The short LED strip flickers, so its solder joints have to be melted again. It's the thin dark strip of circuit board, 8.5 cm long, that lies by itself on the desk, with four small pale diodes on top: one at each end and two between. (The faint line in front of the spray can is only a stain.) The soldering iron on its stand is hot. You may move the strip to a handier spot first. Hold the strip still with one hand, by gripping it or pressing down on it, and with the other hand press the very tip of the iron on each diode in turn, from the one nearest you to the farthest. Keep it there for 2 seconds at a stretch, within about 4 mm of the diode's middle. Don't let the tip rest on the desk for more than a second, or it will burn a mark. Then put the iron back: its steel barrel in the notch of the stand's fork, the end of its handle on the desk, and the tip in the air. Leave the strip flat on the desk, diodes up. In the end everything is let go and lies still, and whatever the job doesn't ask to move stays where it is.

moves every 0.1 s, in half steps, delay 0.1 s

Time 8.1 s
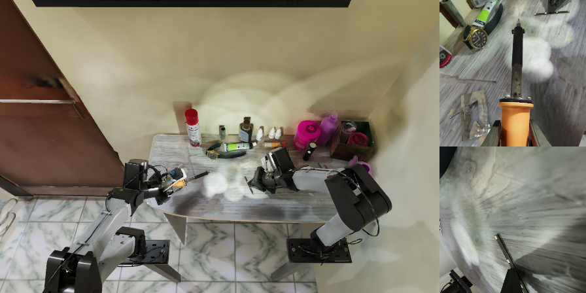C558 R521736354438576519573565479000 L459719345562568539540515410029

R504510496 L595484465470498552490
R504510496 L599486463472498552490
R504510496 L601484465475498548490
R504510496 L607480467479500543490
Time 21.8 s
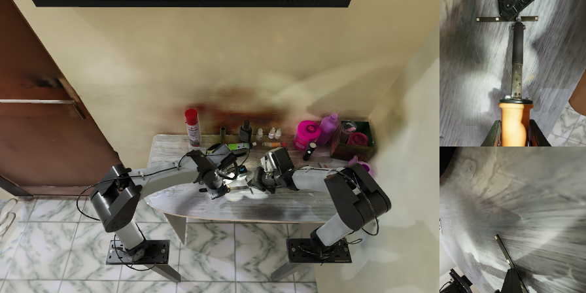C558 R521736354437576518573565479000 L495723342525596508533499406029

R504506498 L500504500
R504506498 L500506500
R504506498 L498508500498498502490
R504506498 L498510500
R504506498 L496512500
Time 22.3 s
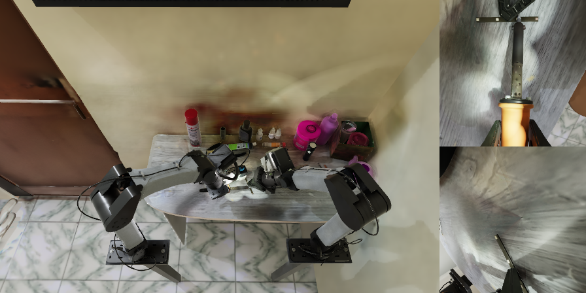C558 R521736354437576518573565479000 L495724343525596508534499406029

R504506498 L496508498498500504490
R504506498 L494508496
R504506498 L494508496
R504506498 L494506496
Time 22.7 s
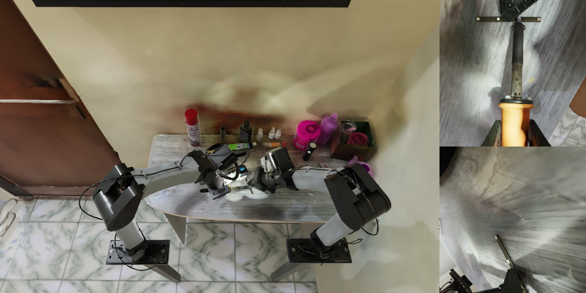C558 R521736354437576518573565479000 L495725343525597508535499406029

R504506498 L492506495
R504506498 L492506493
R504506498 L492504493498502504490
R504506498 L490504493
R504506498 L490504493
R504506498 L492504493
R504506498 L492504493
R504506498 L492504493
R504506498 L490504493
R504506498 L492504493
R504506498 L494504494
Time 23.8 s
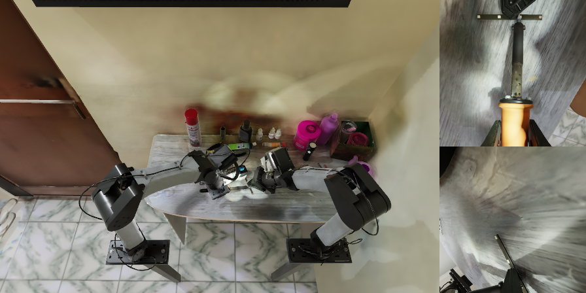C558 R521736354437576518573565479000 L495725343524597508535499406029

R504506498 L496504496
R504506498 L496504496
R504506498 L496504496
R504506498 L496504496
R504506498 L496504496
R504506498 L496504496
R504506498 L496504496
R504506498 L498504498
R504506498 L498502498
R504506498 L498502498
R504506498
R504506498
R504506498
R504506498
R504506498
R504506498
R504506498
R504506498
R504506498
R504506498
R504506498
R504506498
R504506498
R504506498 L502486500502502496490
R504506498 L504474502506504494490
R504506498 L504468502507506492490
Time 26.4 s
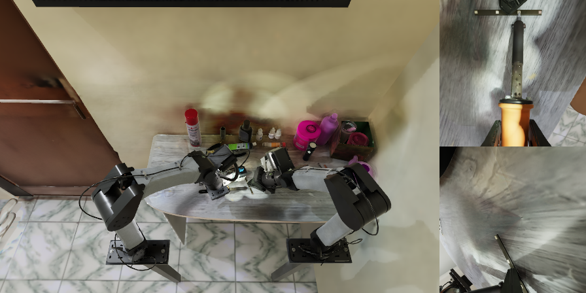C558 R521736354437576518573565479000 L494725342523597507534499406029

R504506498 L504464504509508493490
R504506498 L493466508506504494490
R504506498 L481470509504500498490
R504506498 L477478518502492498490
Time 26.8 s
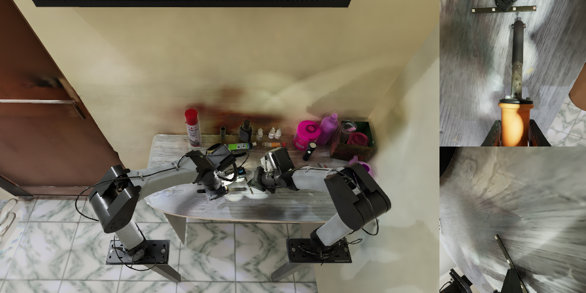C558 R521736354437576518573565479000 L492723341522597507531500405029

R504506498 L478482529502488496490
R504506498 L480490529502488498490
R504506498 L480494523500490500490
R504506498 L498496522502494496490
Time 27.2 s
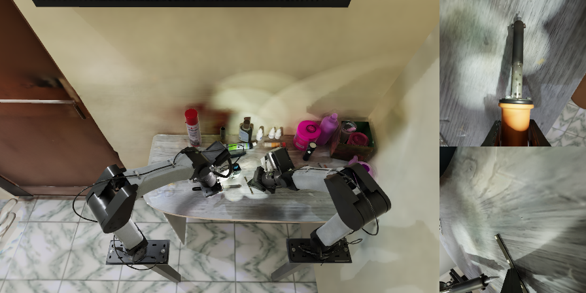C558 R521736354437576518573565479000 L487723344520598507536499407029

R504506498 L514498523507496492490
R504506498 L528502526509500491490
R504506498 L534508524509500491490
R504506498 L527510518507502492490
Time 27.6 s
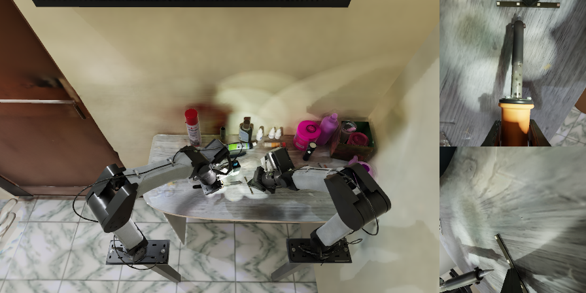C558 R521736354437576518573565479000 L489723347523597510537500407029

R504506498 L521506514504502494490
R504506498 L511502509
R504506498 L510502507
R504506498 L510500507
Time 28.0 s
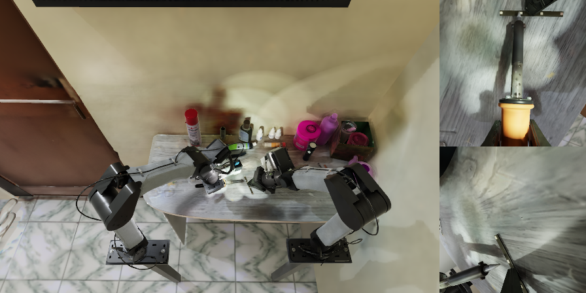C558 R521736354437576518573565479000 L491724348524596511537501407029

R504506498 L510500507
R504506498 L510500507
R504506498 L508500505
R504506498 L506498502
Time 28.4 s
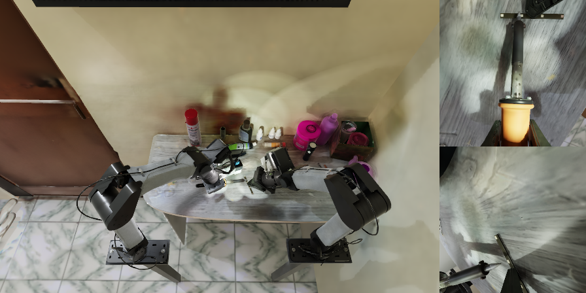C558 R521736354437576518573565479000 L491724349525596512537502407029

R504506498 L504498502
R504506498 L504496502
R504506498 L504496502
R504506498 L502498502
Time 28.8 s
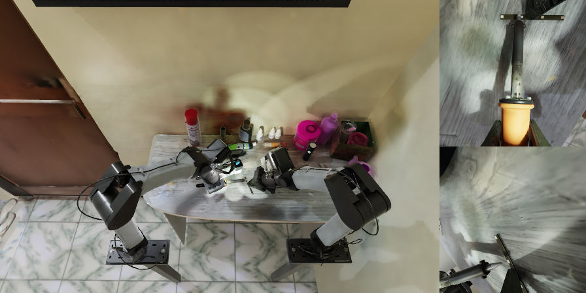C558 R521736354437576518573565479000 L492725349525596512537502407029

R504506498 L502498502
R504506498
R504506498 L502498502
R504506498
R504506498
R504506498 L502498500
R504506498
R504506498 L502500500500502502490
R504506498 L500504500
R504506498 L500506500500504504490
R504506498 L500504500
R504506498 L500504500
R504506498 L500502500500502502490
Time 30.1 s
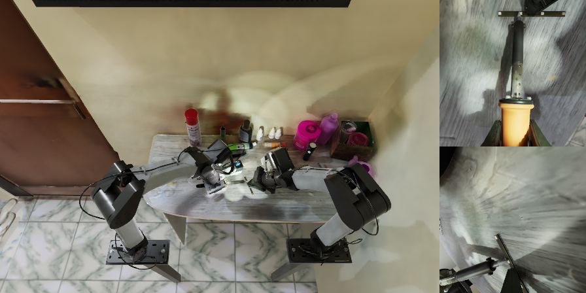C558 R521736354437576518573565479000 L491726349524596510535501407029

R504506498
R504506498
R504506498 L498502500
R504506498 L498502498
R504506498 L496502498498500504490
R504506498 L496500498
R504506498 L496500496
R504506498 L496502496
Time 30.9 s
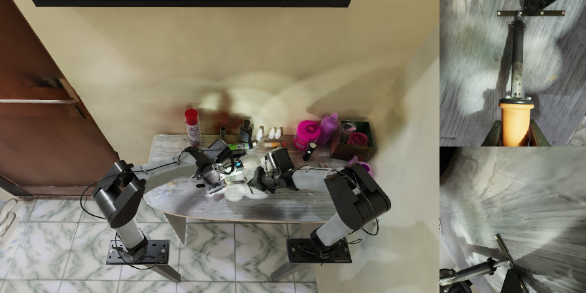C558 R521736354437576518573565479000 L492726349524597510535501406029

R504506498 L496502496
R504506498 L496502496
R504506498 L496502496
R504506498 L496502496
R504506498 L496502498
R504506498 L496502498
R504506498
R504506498
R504506498
R504506498
R504506498
R504506498
R504506498
R504506498
R504506498
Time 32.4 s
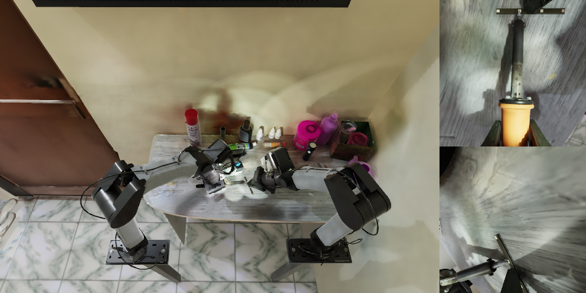C558 R521736354437576518573565479000 L491726348523597509535501406029

R504506498
R504506498
R504506498
R504506498
R504506498
R504506498
R504506498
R504506498
R504506498
R504506498
R504506498
R504506498
R504506498
R504506498
R504506498 L504488502504500496490
R504506498 L508474507507500490490
R504506498 L503474512507498490490
R504506498 L499474518507494490490
R504506498 L494478524507492492490
R504506498 L492482528507490492490
R504506498 L488484533507488492490
R504506498 L486484535507488492490
R504506498 L490488525504492494490
R504506498 L495492516504494496490
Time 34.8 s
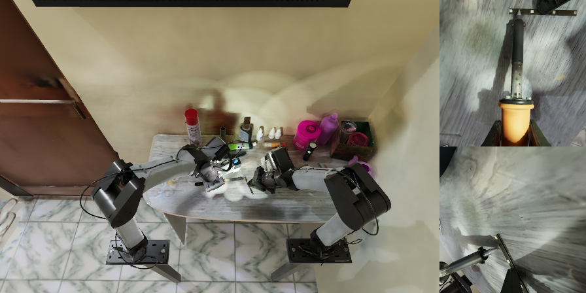C558 R521736354437576518573565479000 L490726351524597511538501408029

R504506498 L503492508504498496490
R504506498 L508494505
R504506498 L506496502502500496490
R504506498 L504496504
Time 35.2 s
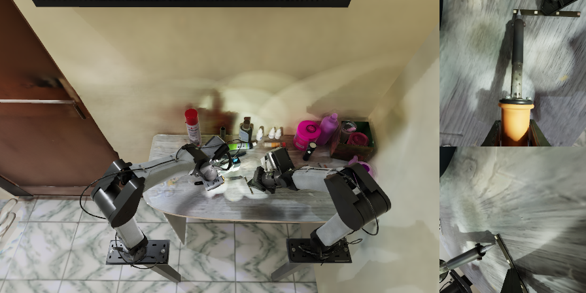C558 R521736354437576518573565479000 L490726352524596512539502408029

R504506498 L504496502
R504506498 L504496504
R504506498 L504496504
R504506498 L502496504
R504506498 L504496504
R504506498 L502496502
R504506498
R504506498
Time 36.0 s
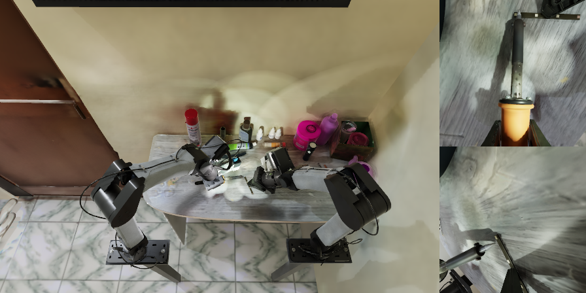C558 R521736354437576518573565479000 L490726352525596512539502408029

R504506498
R504506498
R504506498
R504506498
R504506498
R504506498 L498500500
R504506498
R504506498 L498502500500498500490
R504506498 L498504500498498502490
R504506498 L498506500
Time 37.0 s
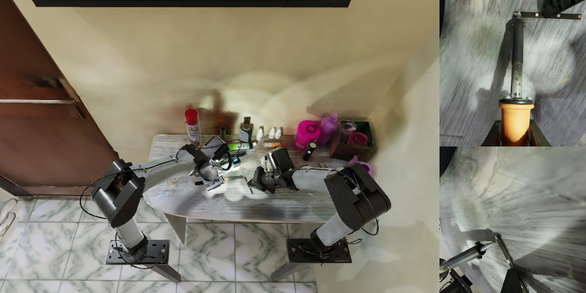C558 R521736354437576518573565479000 L490726352525596512539502408029

R504506498 L498506500
R504506498 L498508500
R504506498 L498508500
R504506498 L498508498
R504506498 L498508498498498504490
R504506498 L496508498
R504506498 L496506498496498504490
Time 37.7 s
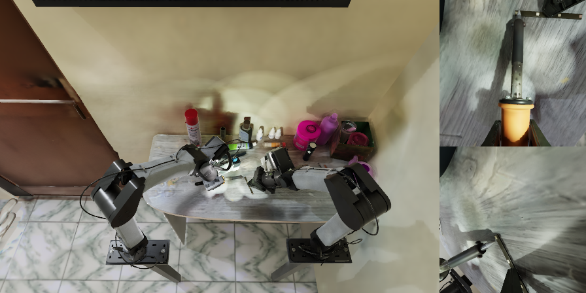C558 R521736354437576518573565479000 L490726352524596512540501408029

R504506498 L496506496496498504490
R504506498 L496506496
R504506498 L498506498
R504506498 L498506498
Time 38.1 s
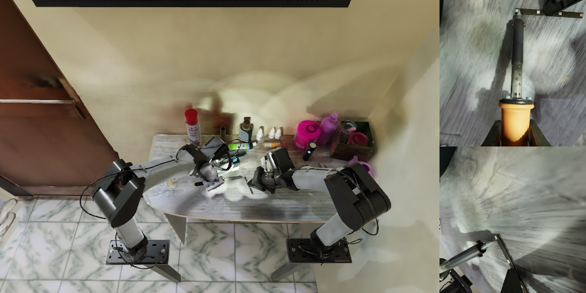C558 R521736354437576518573565479000 L490726352524596512541501409029

R504506498 L498506498
R504506498 L498506498
R504506498 L498506498
R504506498 L500506500
R504506498
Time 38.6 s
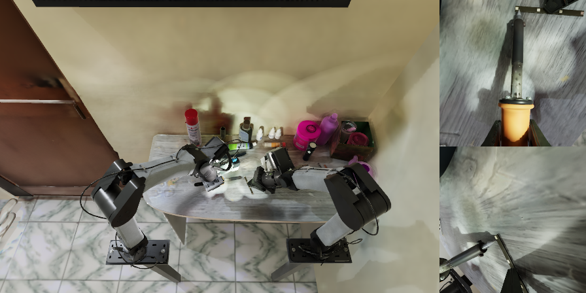C558 R521736354437576518573565479000 L489727352523597511541500409029

R504506498
R504506498
R504506498
R504506498
R504506498
R504506498
R504506498
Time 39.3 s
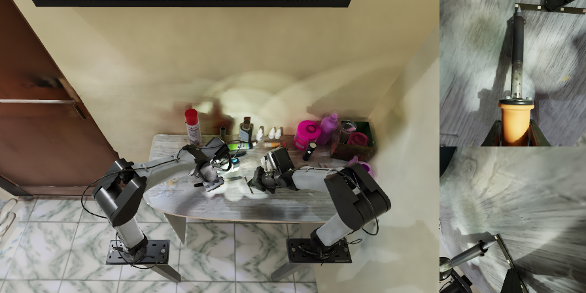C558 R521736354437576518573565479000 L489728351523597510541500409029

R504506498
R504506498
R504506498
R504506498 L502496500
R504506498
R504506498 L502496500
R504506498
R504506498 L502496502500498498490
R504506498
R504506498
R504506498 L502498502500496498490
R504506498 L500498504
R504506498 L500498502
R504506498
R504506498
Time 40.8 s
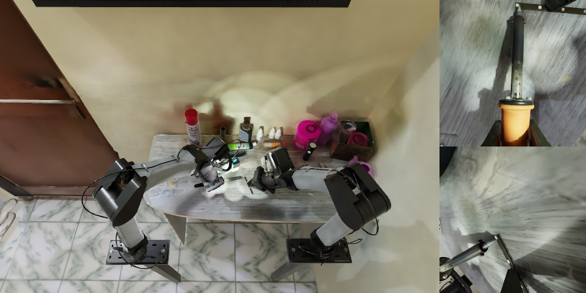C558 R521736354437576518573565479000 L489728351522597510542500409029

R504506498
R504506498
R504506498
R504506498
R504506498
R504506498
R504506498
R504506498
R504506498
R504506498
R504506498
R504506498
R504506498
R504506498
R504506498
R504506498
R504506498
R504506498
R504506498
R504506498
R504506498
R504506498
R504506498 L498502500
R504506498 L498504500498500502490
R504506498 L498506498
R504506498 L500508498
R504506498 L500508498
R504506498 L498510498498498504490
R504506498 L498510498
R504506498 L498510500
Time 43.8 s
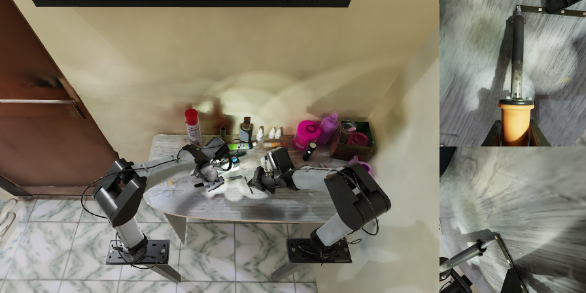C558 R521736354437576518573565479000 L489727352523597511543500410029

R504506498 L498510500
R504506498 L498510500
R504506498 L498508498
R504506498 L500508498
R504506498 L500508498
R504506498 L500506498
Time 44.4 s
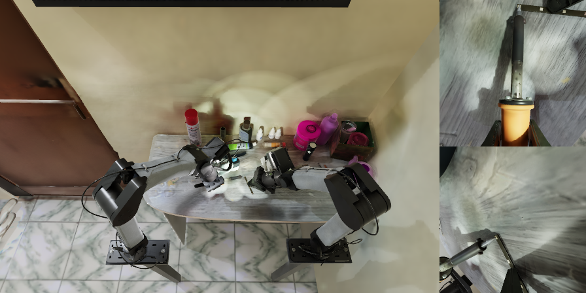C558 R521736354437576518573565479000 L489728351523597511544500410029

R504506498 L500504500
R504506498 L500504500
R504506498
R504506498
R504506498
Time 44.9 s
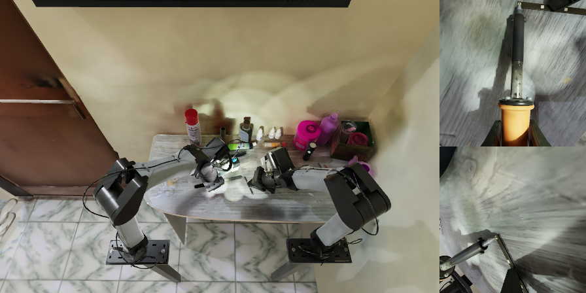C558 R521736354437576518573565479000 L489728351522597510544499410029

R504506498
R504506498
R504506498
R504506498
R504506498
R504506498
R504506498
R504506498
R504506498
R504506498
R504506498
R504506498
R504506498
R504506498
R504506498
R504506498
R504506498
R504506498
R504506498
R504506498 L504484502502502494490
R504506498 L506470504507502492490
R504506498 L494454500507502490490
R504506498 L482436495509502491490
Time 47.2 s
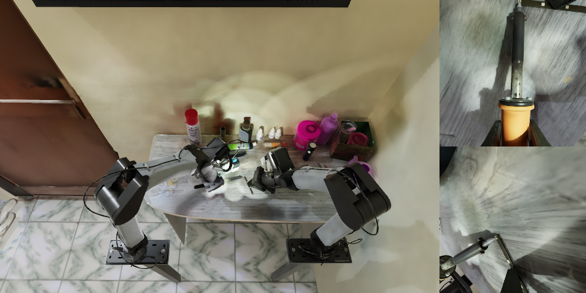C558 R521736354437576518573565479000 L489728351521597510544499410028

R504506498 L442442504521496479490
R504506498 L405460515532490470490
R504506498 L356492520536482466490
R504506498 L340512517536482466490
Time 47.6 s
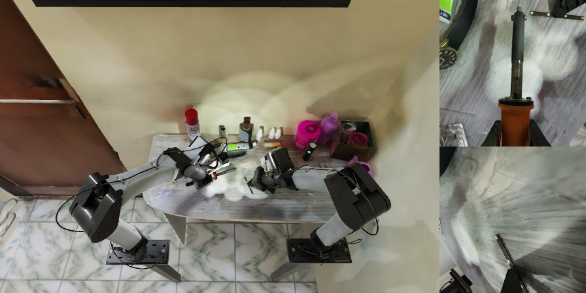C558 R521736354437576518573565479000 L476719355534590529551508414028

R504506498 L339522513537486464490
R504506498 L347522509539492463490
R504506498 L365522503537498462490
R504506498 L388520496537506464490
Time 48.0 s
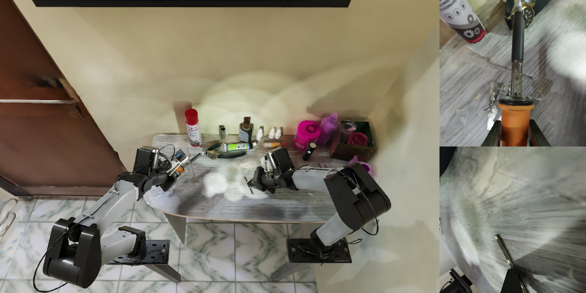C558 R521736354437576518573565479000 L449722361540575553567515427028

R504506498 L443528486518514469490
R504506498 L488536477500520474490
R504506498 L518530473495520482490
R504506498 L517514479499514486490
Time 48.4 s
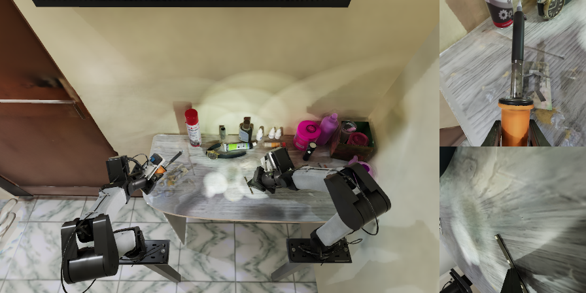C558 R521736354437576518573565479000 L435727362547566558570512430028

R504506498 L513502485503510490490
R504506498 L509504487503506492490
R504506498 L507504486502506494490
R504506498 L507506486500504494490
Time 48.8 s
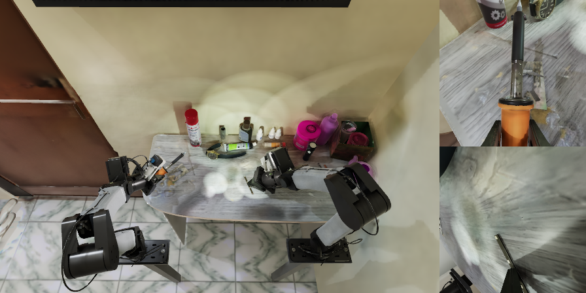C558 R521736354437576518573565479000 L436727361551565557568511427028

R504506498 L507504488500504494490
R504506498 L505502492
R504506498 L502500496
R504506498
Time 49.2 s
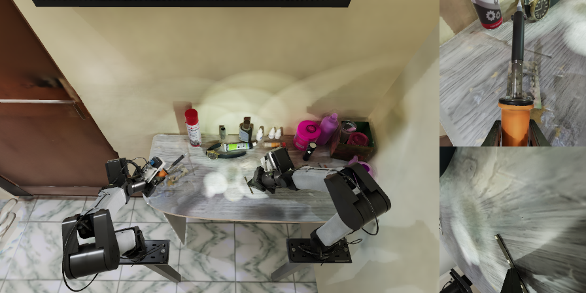C558 R521736354437576518573565479000 L437728360554563556567509426028

R504506498
R504506498
R504506498
R504506498 L500508500496500500490
R504506498 L500516496492500499490
R504506498 L500526496488500497490
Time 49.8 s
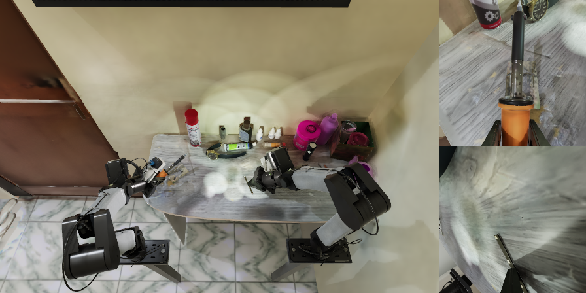C558 R521736354437576518573565479000 L437728359554563555567508426028

R504506498 L500530496484500497490
R504506498 L500526496486500497490
R504506498 L500520498488500499490
R504506498 L500514502490500499490
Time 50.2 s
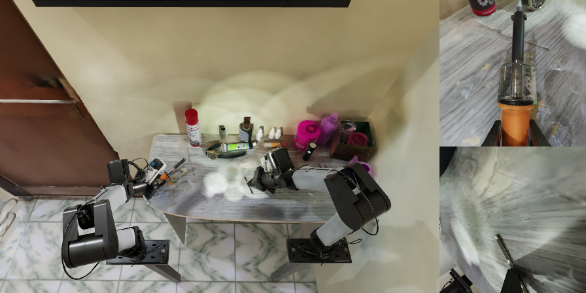C558 R521736354437576518573565479000 L438733358555566550567501425028

R504506498 L500512504492500499490
R504506498 L500508506494500500490
R504506498 L499504508
R504506498 L497502508
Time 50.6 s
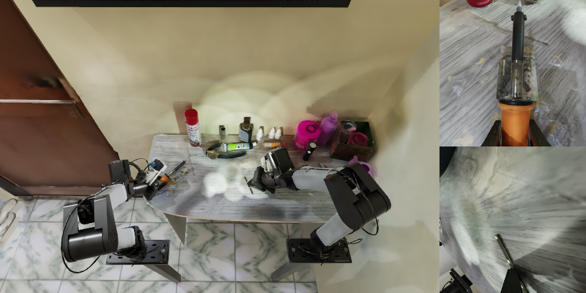C558 R521736354437576518573565479000 L438735357556568548567498425028

R504506498 L497500508
R504506498 L497500508498500502533
R504506498 L497500508498498502533
R504506498 L497500508498498502525
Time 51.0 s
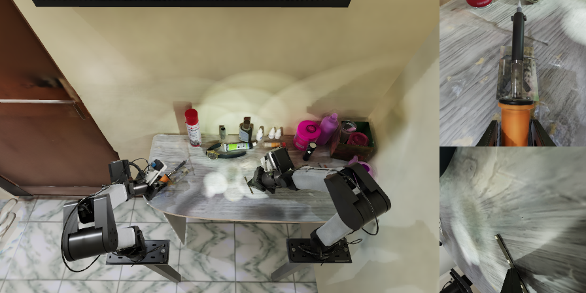C558 R521736354437576518573565479000 L438735357556568548567498425047

R504506498 L497498508
R504506498 L497498508
R504506498 L498500506
R504506498 L498484506506498502500
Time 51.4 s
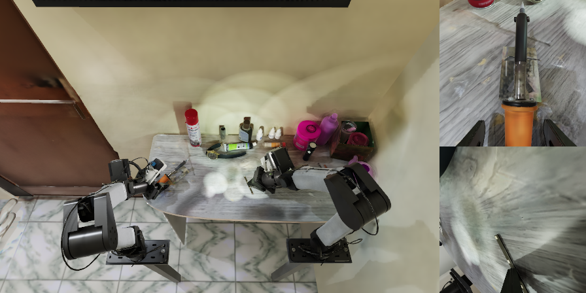C558 R521736354437576518573565479000 L438735358555568548567498426060

R504506498 L498466506516498503500
R504506498 L500452506526500502500
R504506498 L502452504530500498500
R504506498 L508468495529502492500
